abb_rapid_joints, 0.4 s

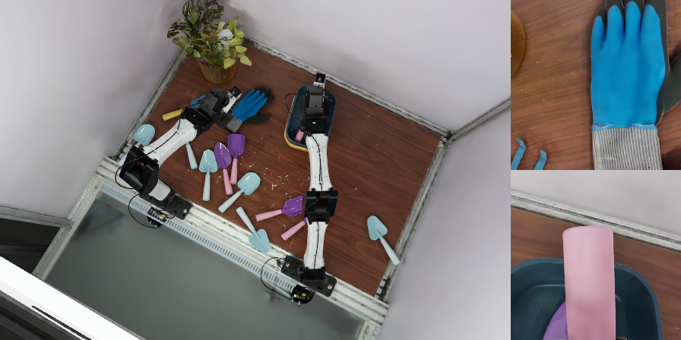R joints 28 138 135 -42 15 6, 578 -43 184, 72 8 -69, 22 -97 11, 21. L joints -10 87 64 -29 -5 10, 399 243 151, 60 -4 -80, -27 -95 -16, 25. Camera -36 -100 1482, 20 10 -97, 46 -89 0
T_ROB_R: MoveAbsJ [28.3,138.0,135.4,-41.6,15.5,5.5], vmax, fine, tool0;
T_ROB_R: g_MoveTo 21.4;
T_ROB_L: MoveAbsJ [-10.1,87.4,63.8,-29.2,-5.0,10.0], vmax, fine, tool0;
T_ROB_L: g_MoveTo 25.0;

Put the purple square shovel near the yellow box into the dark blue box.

T_ROB_R: MoveAbsJ [28.3,139.8,134.8,-42.0,16.7,5.6], vmax, fine, tool0;
T_ROB_R: g_MoveTo 15.5;
T_ROB_L: MoveAbsJ [0.0,82.5,57.7,-31.7,5.4,25.6], vmax, fine, tool0;
T_ROB_L: g_MoveTo 29.7;
